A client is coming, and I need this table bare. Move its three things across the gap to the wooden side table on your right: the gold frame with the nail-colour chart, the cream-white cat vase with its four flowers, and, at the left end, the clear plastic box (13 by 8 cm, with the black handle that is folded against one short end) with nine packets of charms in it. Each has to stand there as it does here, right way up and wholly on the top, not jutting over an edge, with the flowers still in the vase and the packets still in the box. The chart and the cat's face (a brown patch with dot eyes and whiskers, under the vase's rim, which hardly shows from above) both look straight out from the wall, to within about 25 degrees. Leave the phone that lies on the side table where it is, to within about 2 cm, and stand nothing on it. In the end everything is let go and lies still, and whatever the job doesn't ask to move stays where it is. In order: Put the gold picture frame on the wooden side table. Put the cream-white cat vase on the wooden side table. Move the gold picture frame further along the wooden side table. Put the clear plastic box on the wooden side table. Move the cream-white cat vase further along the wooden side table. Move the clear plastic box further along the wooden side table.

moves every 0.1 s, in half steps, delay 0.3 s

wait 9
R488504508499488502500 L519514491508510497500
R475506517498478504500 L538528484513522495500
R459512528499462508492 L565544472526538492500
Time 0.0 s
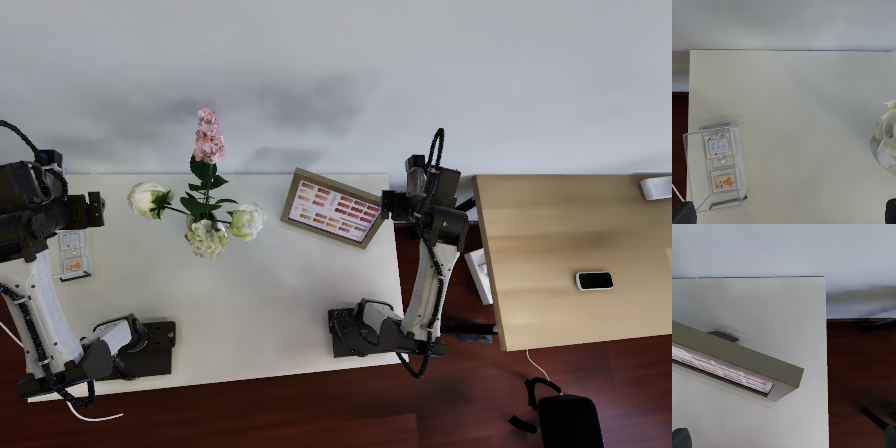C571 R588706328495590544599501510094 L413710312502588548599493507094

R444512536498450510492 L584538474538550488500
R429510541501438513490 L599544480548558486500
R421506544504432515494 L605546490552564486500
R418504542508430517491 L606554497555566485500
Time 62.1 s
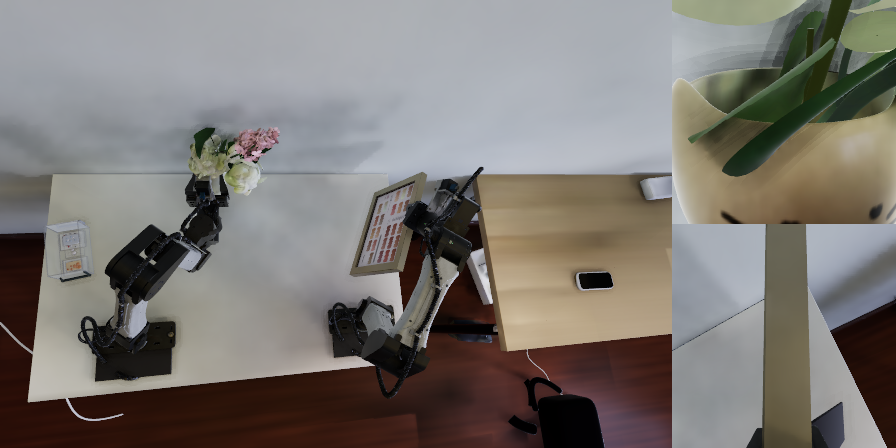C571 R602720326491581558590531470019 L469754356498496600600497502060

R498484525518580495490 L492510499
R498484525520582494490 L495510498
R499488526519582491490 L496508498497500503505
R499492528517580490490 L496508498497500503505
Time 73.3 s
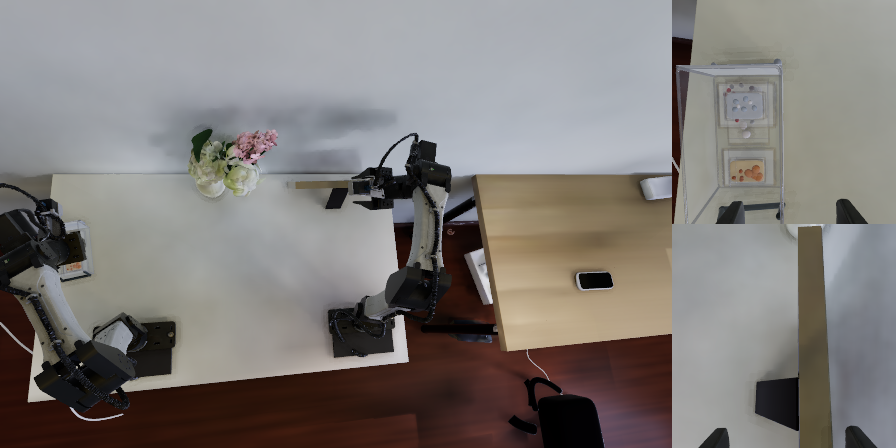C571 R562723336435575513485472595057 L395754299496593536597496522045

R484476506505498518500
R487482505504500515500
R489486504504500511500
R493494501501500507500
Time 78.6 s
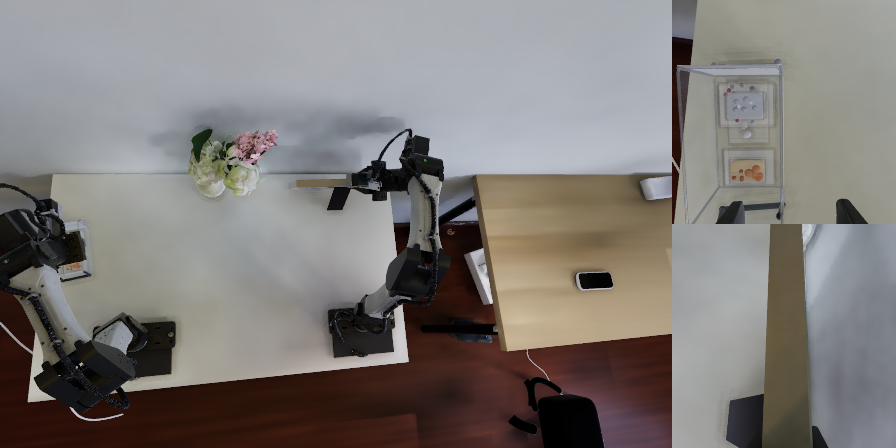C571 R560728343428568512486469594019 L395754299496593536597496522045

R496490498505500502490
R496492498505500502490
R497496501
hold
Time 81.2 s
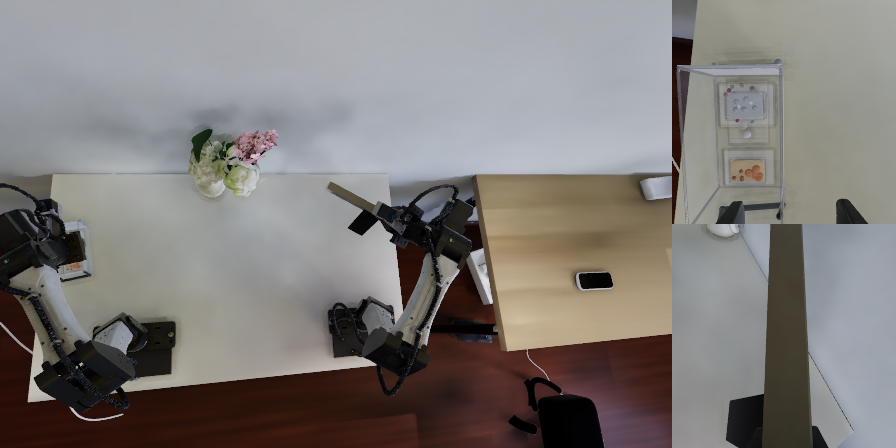C571 R576714319445565553541466584019 L395754299496593536597496522045

R613504502496578489490
R620502501496578489490
R630500499499580488490
R638498496499580487490
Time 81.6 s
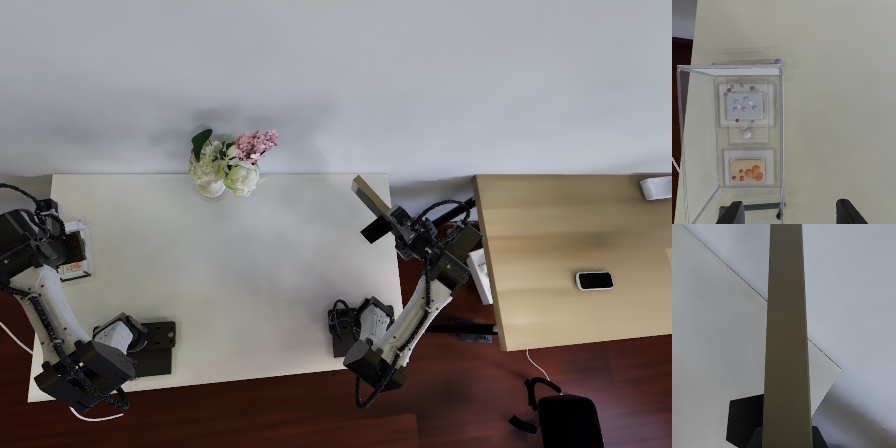C571 R586714315465566567569469566019 L395754299496593536597496522045

R642496491498582484490
R648492487498582484490
R653488481499584482490
R660486475498586479490
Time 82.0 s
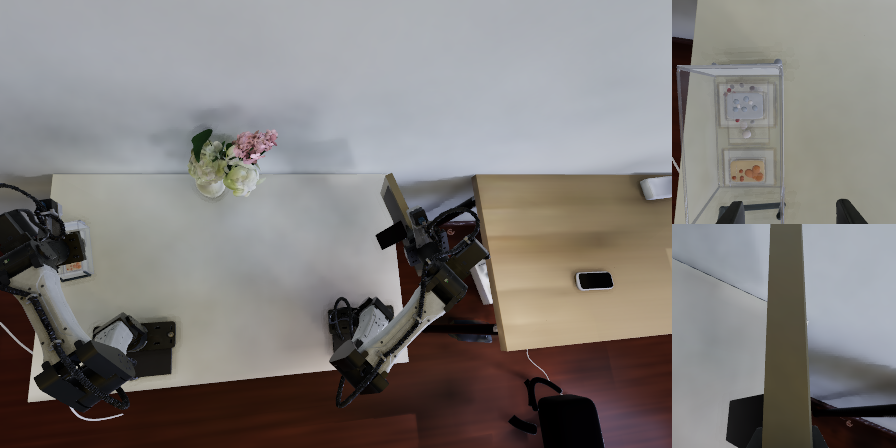C571 R599715312488568573588473539019 L395754299496593536597496522045

R666484467499586478490
R668482461499586478490
R676480454497588477490
R680480449497588477490
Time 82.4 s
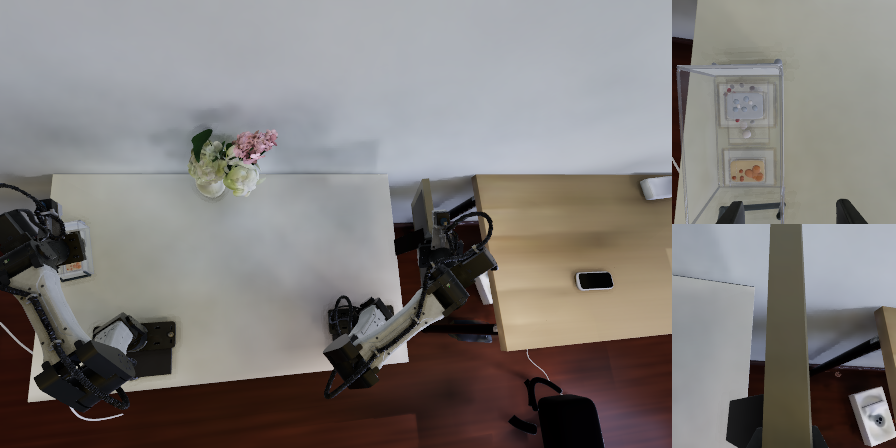C571 R613717308512570570597475508019 L395754299496593536597496522045

R684482442495590476490
R685476434494590473490
R686472425494592473490
R687468419493592471490
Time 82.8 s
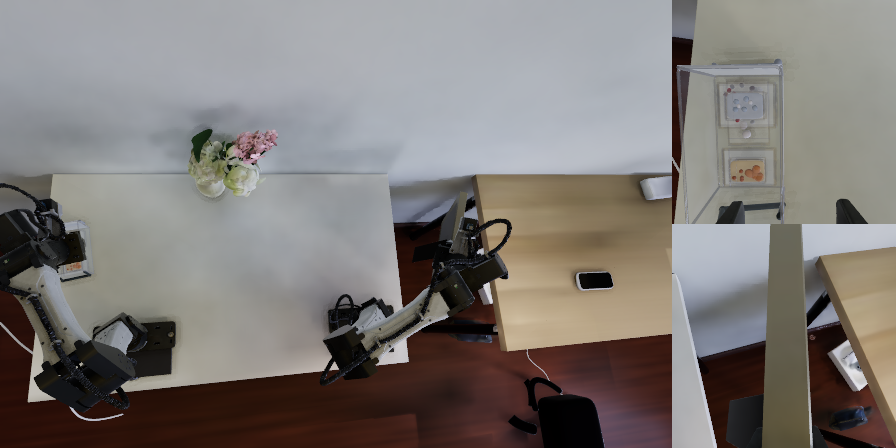C571 R630718302534572560594477475019 L395754299496593536597496522045

R680460416494588469490
R673446417494584464490
R657436423494576460490
R645432429494568460490
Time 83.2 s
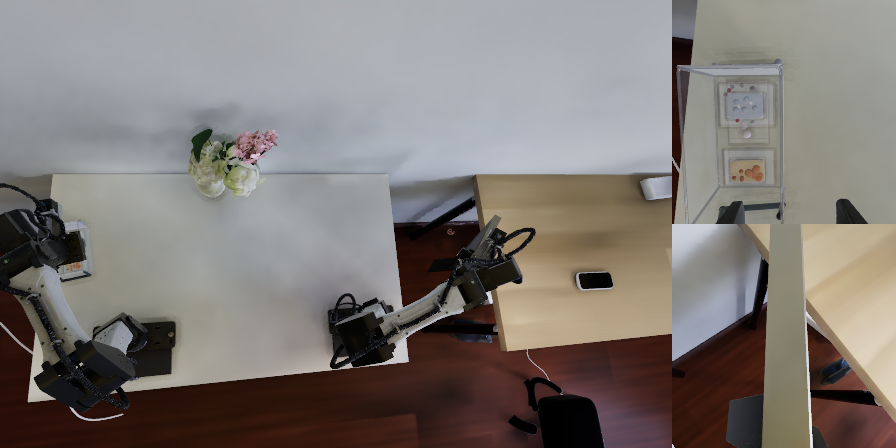C571 R648725294548577541581478445019 L395754299496593536597496522045

R617432443494554460490
R595432455493542462490
R577432464492532464490
R571434468492528464490
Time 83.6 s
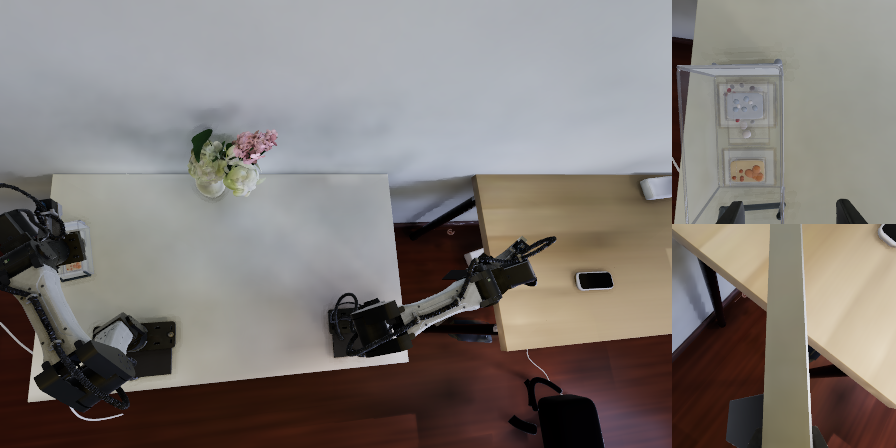C571 R661726287557578526565477427019 L395754299496593536597496522045

R570434470491526465490
R570434470491526465490
R565438472493524466490
R553448473493522471490
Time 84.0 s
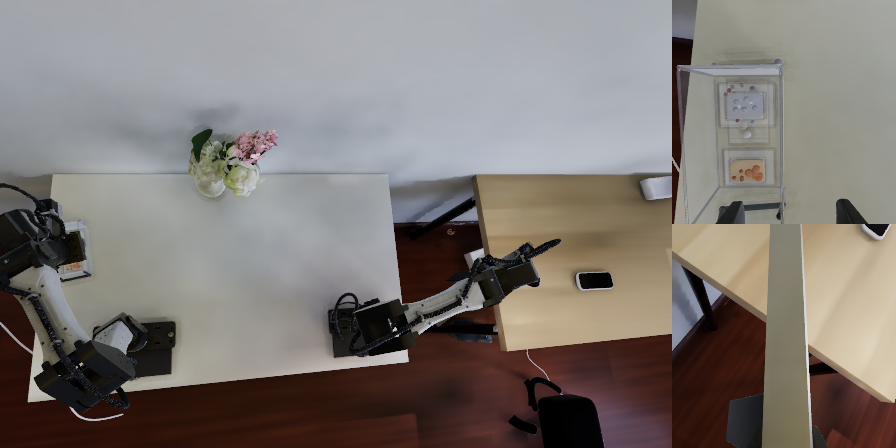C571 R663726285559577523561476424019 L395754299496593536597496522045

R540464474493518477490
R530476476492516483490
R520484480492512488490
R514488484495508491490
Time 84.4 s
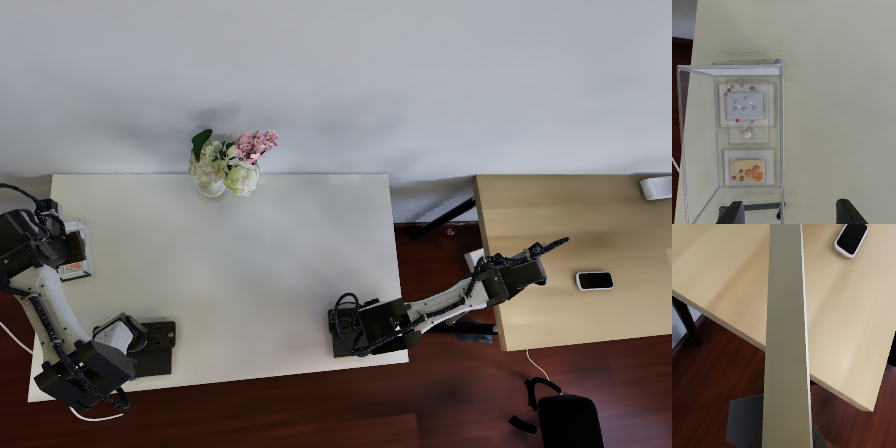C571 R668721285566572519555471421019 L395754299496593536597496522045

R507492490498504495490
R502496496
hold
hold
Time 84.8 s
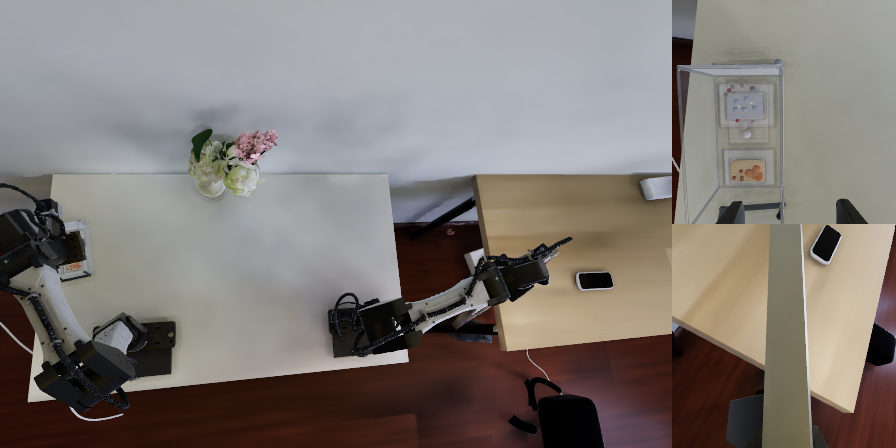C571 R671719282571569514548466419019 L395754299496593536597496522045

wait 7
R522498499500504500490
R547496497500508500490
R585492492500512500490
R611490486500518500490
R632488480501522498490
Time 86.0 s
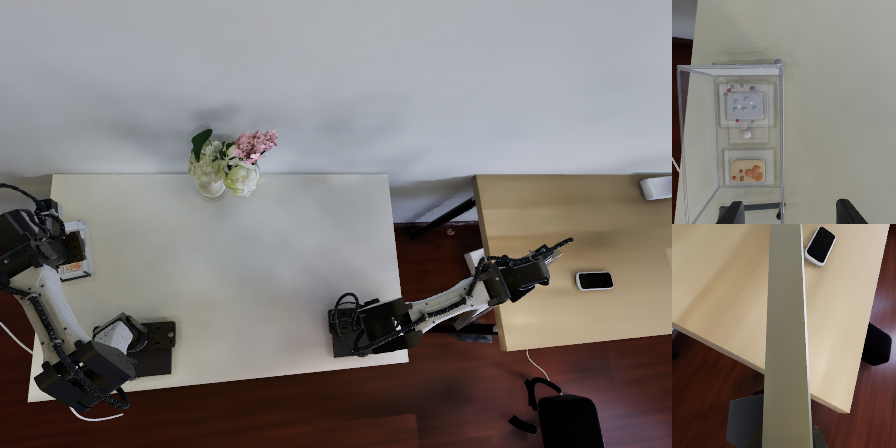C571 R672718282572568513547466419019 L395754299496593536597496522045

R643486478499524497490
R647488474500526496490
R647494469499528497490
R640504462500528500490
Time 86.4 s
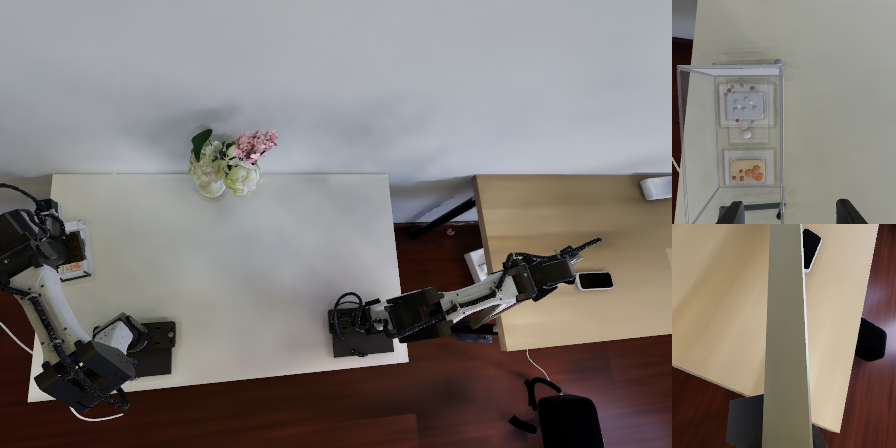C571 R690717281572569508542466416019 L395754299496593536597496522045

R635514457498528504490
R614530455499528508490
R597542454497526512490
R572556457498522514490
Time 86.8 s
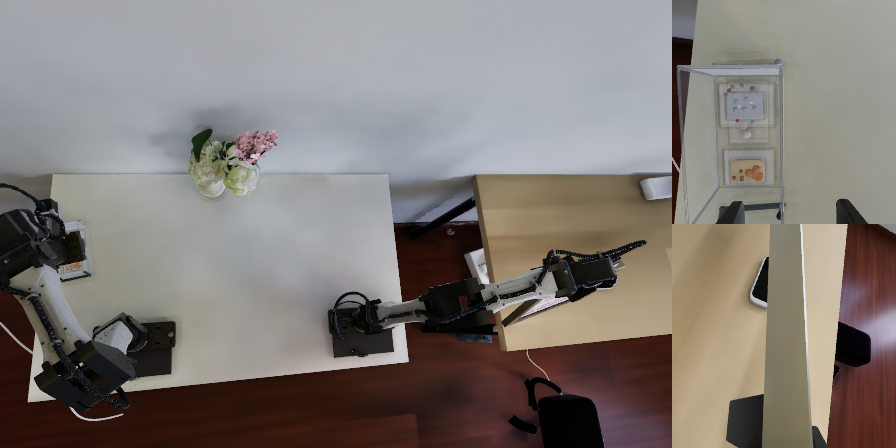C571 R716714278576565500531465411019 L395754299496593536597496522045

R554562458497520516490
R533566464497518516490
R525568468497516516490
R511564476496512514490
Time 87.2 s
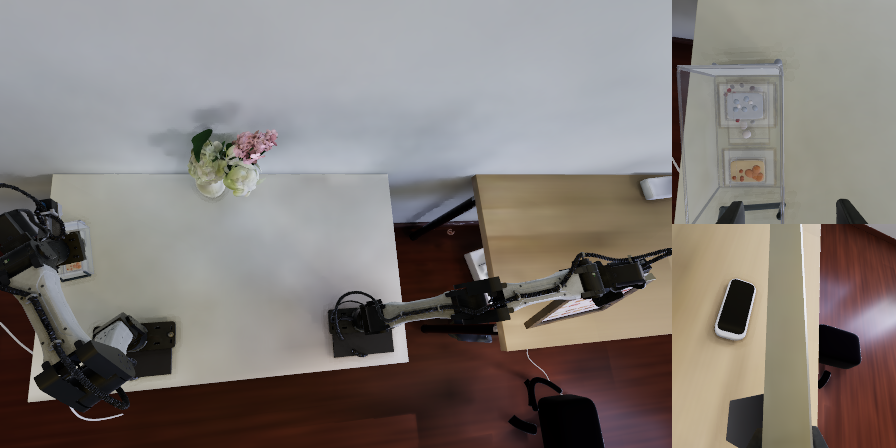C571 R735715274577563493521465409019 L395754299496593536597496522045

R504558482496508514490
R498554484497506512490
R500556485498506510490
R500562485498506510490
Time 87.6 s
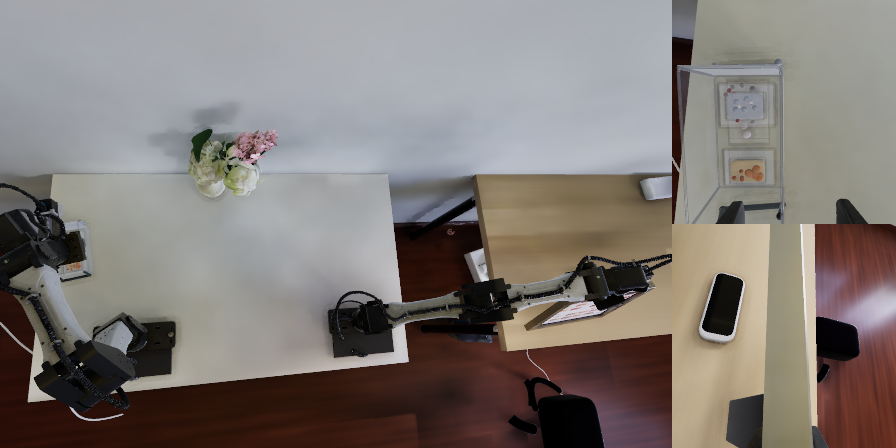C571 R740721271575565490517466408019 L395754299496593536597496522045

R499554487497506507490
R499538487498506504490
R499522487498506499490
R499512488498506499490
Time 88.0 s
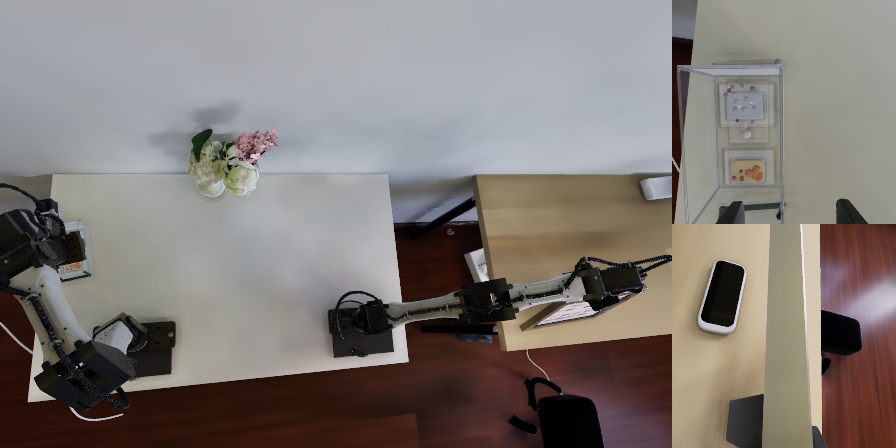C571 R740727271573568489518466408019 L395754299496593536597496522045

R493510486497506501490
R489508486498506504490
R489508486498506504490
R488508488498506504490
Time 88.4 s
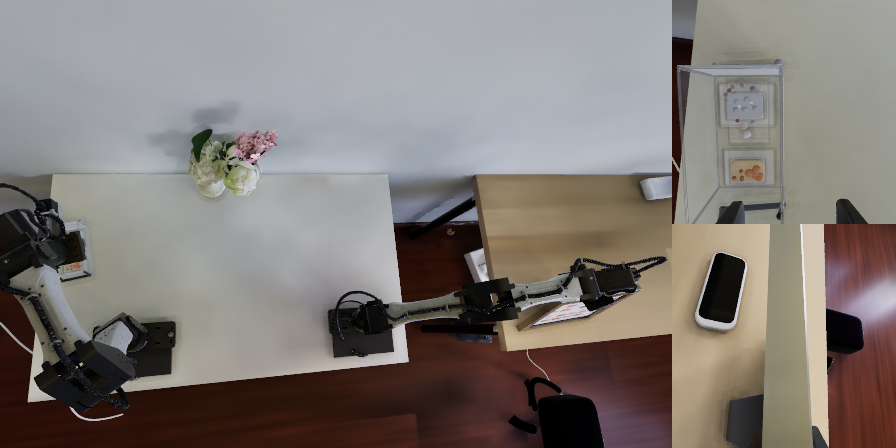C571 R742731271573568489518465408019 L395754299496593536597496522045

R488508488498506504490
R488508488498506504490
R488508488498504504490
R487508490499504506490
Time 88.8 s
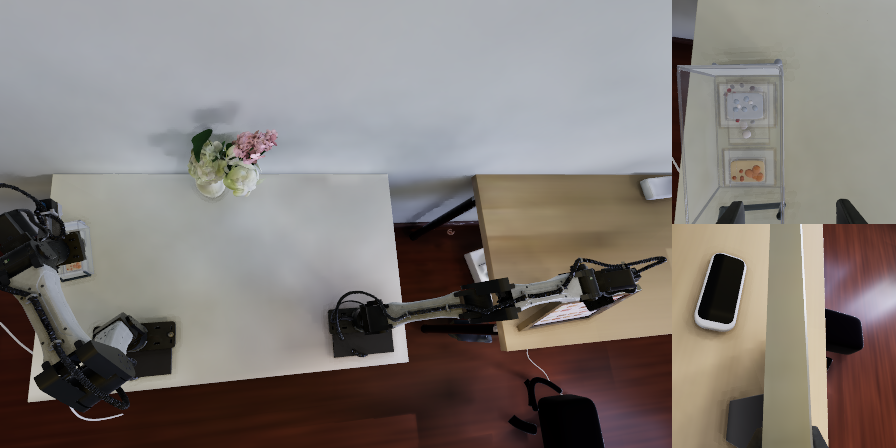C571 R742731271573567488518465408019 L395754299496593536597496522045

R488508492499502506490
R490508493499502506490
R492508494499502506490
R492508494
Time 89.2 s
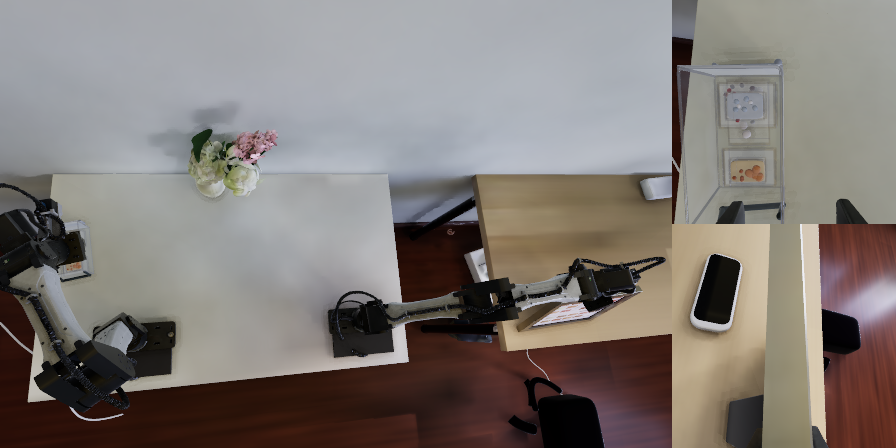C571 R741731270573567487516465408019 L395754299496593536597496522045

R491508496
R493506497
R493506497
R495506498
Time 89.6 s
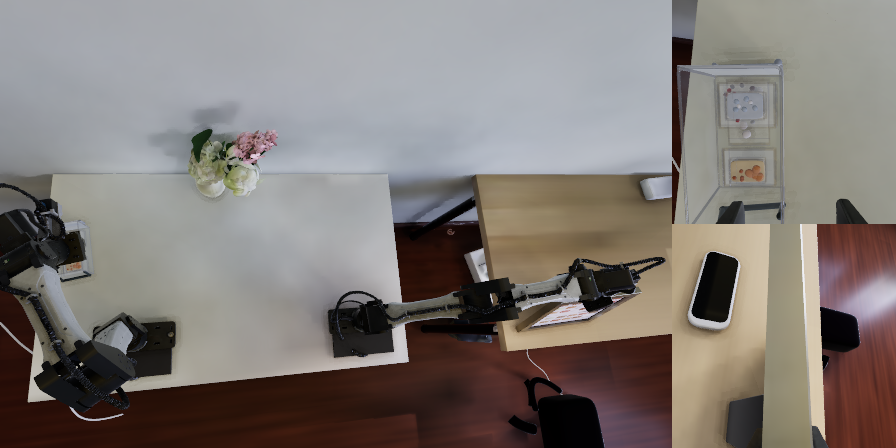C571 R741732270573567487515465408019 L395754299496593536597496522045

R494506499
R494506499
R494506499
R496506500
R496506500
R496506500
R497506501
R497506501
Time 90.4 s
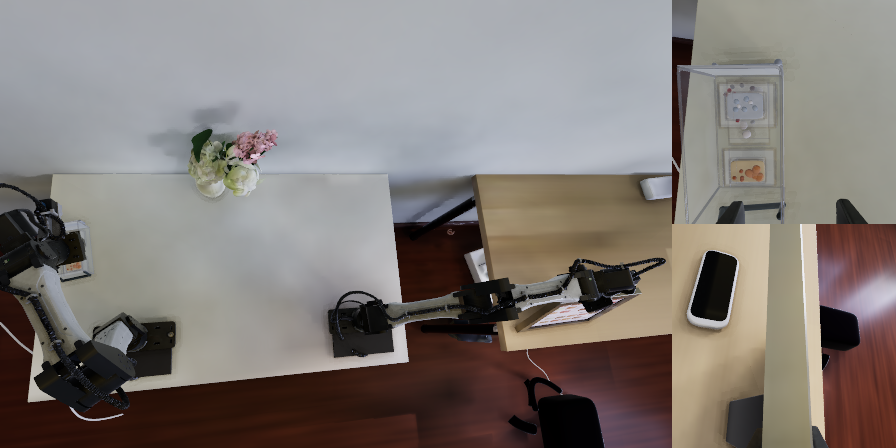C571 R741731269573567486515465408019 L395754299496593536597496522045

R497506501
R499506502
R499506502
R499506502
R499506502
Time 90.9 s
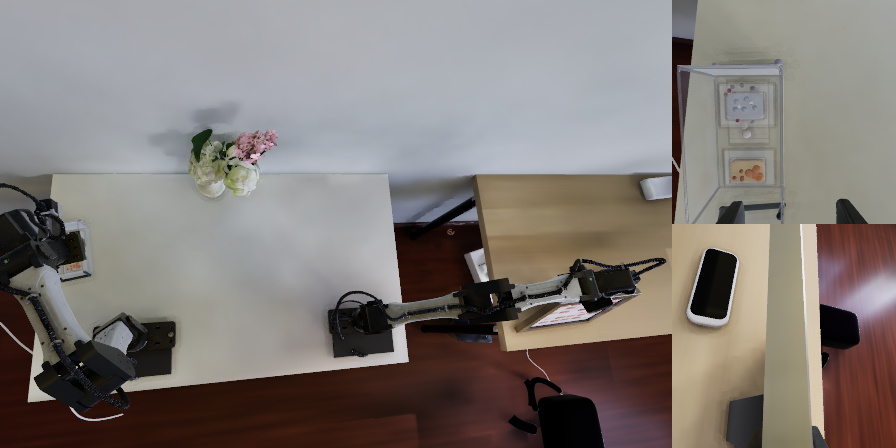C571 R740731269572568486515465408019 L395754299496593536597496522045

R499506502499498502536
R499506502499498502536
R501502503500498500529
R508494506502498495500
R510492507501498492500
R510492507501498492500
R510494507501498494500
